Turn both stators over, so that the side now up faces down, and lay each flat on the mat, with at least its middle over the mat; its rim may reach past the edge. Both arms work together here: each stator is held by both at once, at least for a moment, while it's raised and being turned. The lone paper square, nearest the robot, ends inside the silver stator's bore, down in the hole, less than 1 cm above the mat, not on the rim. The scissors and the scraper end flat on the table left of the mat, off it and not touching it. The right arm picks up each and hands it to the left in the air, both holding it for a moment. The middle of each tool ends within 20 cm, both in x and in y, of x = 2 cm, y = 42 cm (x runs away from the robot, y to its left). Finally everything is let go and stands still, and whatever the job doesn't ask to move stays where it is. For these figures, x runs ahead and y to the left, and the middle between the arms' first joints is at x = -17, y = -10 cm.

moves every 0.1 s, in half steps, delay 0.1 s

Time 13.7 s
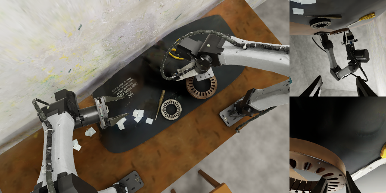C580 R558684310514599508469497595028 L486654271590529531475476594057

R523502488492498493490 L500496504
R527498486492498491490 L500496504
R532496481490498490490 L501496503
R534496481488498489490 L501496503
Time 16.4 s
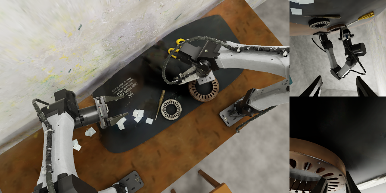C580 R562691309518598506468500595028 L486654271590529532475475594057

R493520505
R495518504
R495516504504500498519
R495514504505500496519
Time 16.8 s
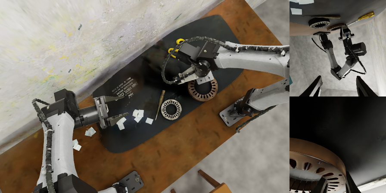C580 R562691309518598507468499595028 L486654271590529532475475594057

R495494504505500496517
R492472507
R478444499504504500500
R465420489505508503500
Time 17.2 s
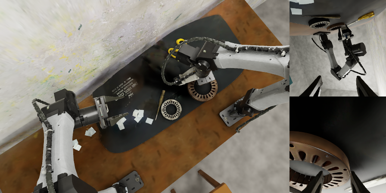C580 R562689308521598505467502595045 L486654271590529532475475594057

R436426456504516505507
R420442426502526504507
R402468397499534502500
R393488385496542500500
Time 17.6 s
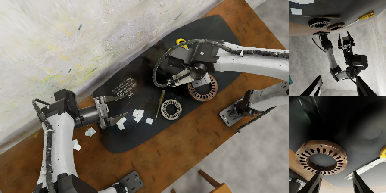C580 R549676299518598508470498595052 L486654271590529532475475594057

R398506392496546500500
R406516404496546502500
R433538436498540503500
R451556460499530502500
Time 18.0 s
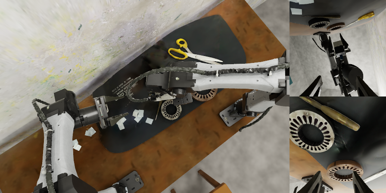C580 R535676282520598503484500599052 L486654271590529532475475594057

R470562485501522503500
R472558496501514505500
R476546498500510507500
R476534498500506507500
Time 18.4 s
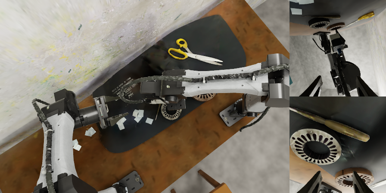C580 R534681281522598501492500600052 L486654271590529532475475594057

R476528498500504507500
R480526498501504505500
R482526499
R483526497
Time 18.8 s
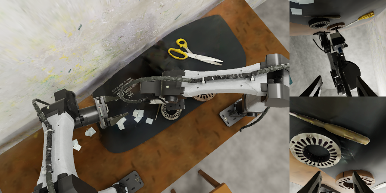C580 R533682280520598501493500600052 L486654271590529532475475594057

R485524498
R489514498
R493506500
hold
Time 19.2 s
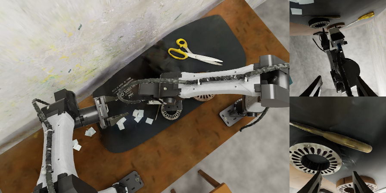C580 R532685280519598501494500600052 L486654271590529532475475594057

hold
hold
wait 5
R499512497 L504500461498500499496
R494526494 L508498422
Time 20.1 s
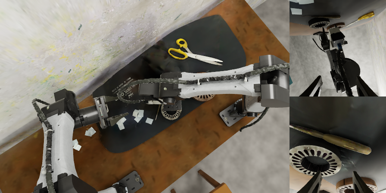C580 R531685280519598502495499600052 L486654271590529532475475593057

R492532493 L526494423
R491536495 L542490448
R492528498 L542492480
R491522499 L535498500
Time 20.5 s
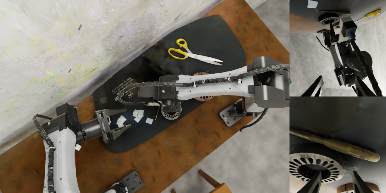C580 R532690279520598502494500600052 L491653259590529532475475593054

R490514501 L515502511
R491512499 L506504510
R494510499 L501502510
R496508500 L503502506
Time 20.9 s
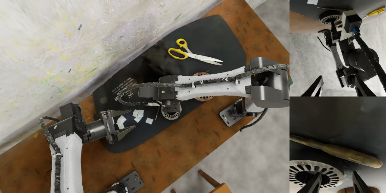C580 R531691279519598502494499600052 L492653260590529532475475593054

R497508501 L504502505
R496508500 L504500505
R498504499500500500460 L503500502
R498500499500500500460
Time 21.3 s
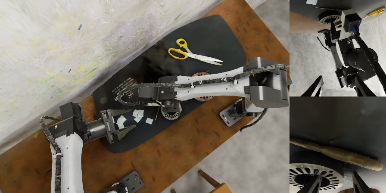C580 R531692279519598502494499600043 L493653260590529532475475593054

R497476501499500502466
R499456502500498500477
R495424501498498508477
R487392502495498516477
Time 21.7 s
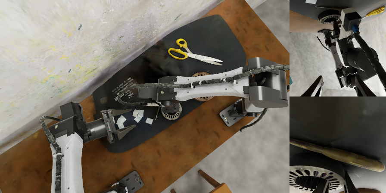C580 R531691279519598501495500600024 L493653260590529532475475593054

R468380500489500540490
R453374498483502562490
R439382497477502579490
R428400497474502589490
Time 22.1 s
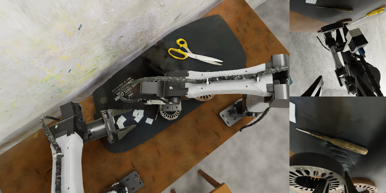C580 R527679279504600498496503600024 L493653260590529532475475593054

R417414496473500595490
R400412493473498602490
R387398492472498611490
R372380493475498619490
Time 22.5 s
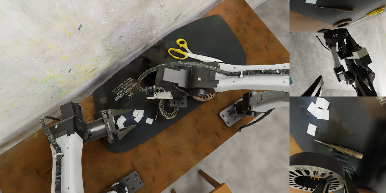C580 R524675279472595486498514599024 L493653260590529532475475593054

R367366494474500624490
R364352495474500628490
R370344496477500623490
R378332499481500621490
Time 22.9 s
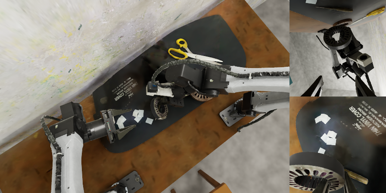C580 R513673277435572477495526596024 L493653260590529532475475593054

R395330501487498606490
R413338503493498591490
R434358506498496571490
R450378506499496557490
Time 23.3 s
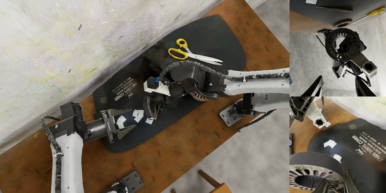C580 R504666277419552475490529595024 L493653260590529532475475593054

R462392506501496547490
R466400506503496543490
R471404506502498540490
R471406506503498539490
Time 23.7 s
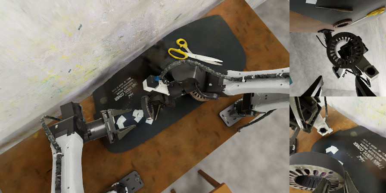C580 R502664277416547474488530595024 L493653260590529532475475593054

R473410507504498537490
R475418507506498534490
R476424505505498531490
R480432502506500526490
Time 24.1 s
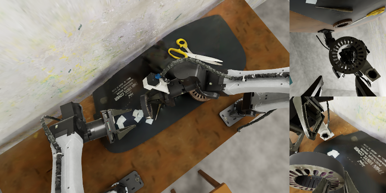C580 R501659277413541473485530594024 L493653260590529532475475593054

R482444503506500522490
R486460504504500516490
R491478504504500509490
R496496502
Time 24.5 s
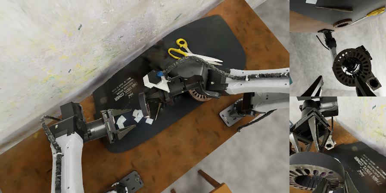C580 R499652277409532473481526595024 L493653260590529532475475594054

R499504502
R501506503
R501506503
R502506501
R502506501
R502506501
R501506503
R502506501
R502506501
R502506501 L525498508503500499500
R502506501 L552496514
R500504500 L563492516504498498500
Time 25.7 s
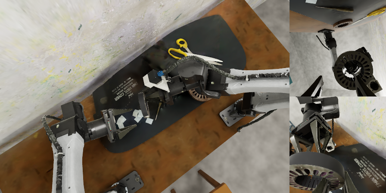C580 R499652277409532473481526595024 L495653260591529531476476594054

L551484520506494497500
L529482530506492497500
L517486531505492499500
L509488524505494499500
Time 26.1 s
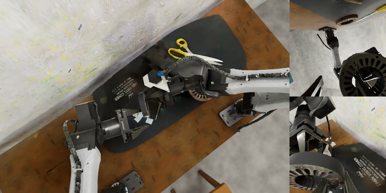C580 R499652278409533474482526595024 L504653261591528530476477594054

L505492515506494501500
L501492510506496501500
L499494506508496502500
L499496506507496504500
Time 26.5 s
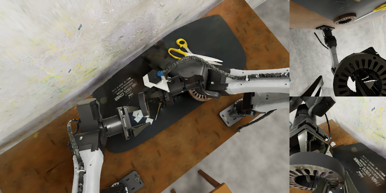C580 R499652278409533474482526595024 L505652263591527531474478594054

L498496503507498504500
L498496503507498504460
L496498502507498504460
R499500502498502508490 L497496501504500509464
